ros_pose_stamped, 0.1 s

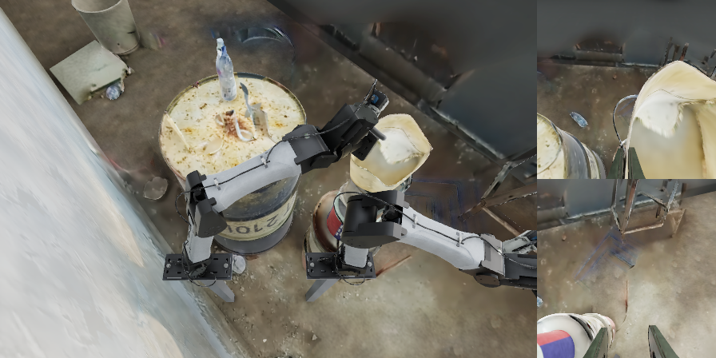R -5 -572 1062, 41 -62 -67, -87 -49 -8, 34. L 258 -247 1228, 61 -63 -48, -71 -71 2, 6. Camera -195 -5 1842, 46 0 -89, -1 -100 -1
right_pose: {position: {x: -0.0053, y: -0.5718, z: 1.0623}, orientation: {x: 0.783, y: -0.474, z: 0.365, w: 0.172}}
right_gripper: {position: 0.0341}
left_pose: {position: {x: 0.2584, y: -0.2471, z: 1.2276}, orientation: {x: 0.797, y: -0.326, z: 0.467, w: 0.203}}
left_gripper: {position: 0.0055}

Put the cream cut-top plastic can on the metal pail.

right_pose: {position: {x: -0.0053, y: -0.5719, z: 1.0625}, orientation: {x: 0.783, y: -0.475, z: 0.364, w: 0.172}}
right_gripper: {position: 0.0347}
left_pose: {position: {x: 0.2596, y: -0.2521, z: 1.2222}, orientation: {x: 0.801, y: -0.329, z: 0.460, w: 0.197}}
left_gripper: {position: 0.0000}
